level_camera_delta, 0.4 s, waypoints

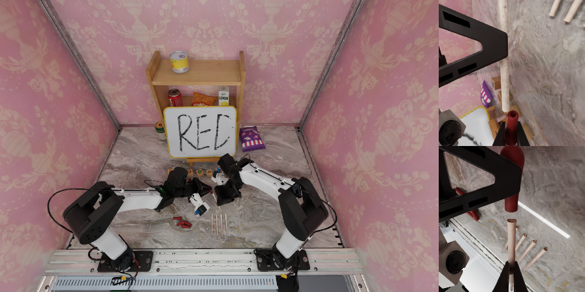R -5 788 322, -44 87 -22, 79 49 36, 5. L -52 798 392, 80 52 30, -47 85 -23, 13. Camera 874, 0 78 63, 100 1 0

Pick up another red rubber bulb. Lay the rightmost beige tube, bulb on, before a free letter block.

R500500500500500500496 L499497500501500500497
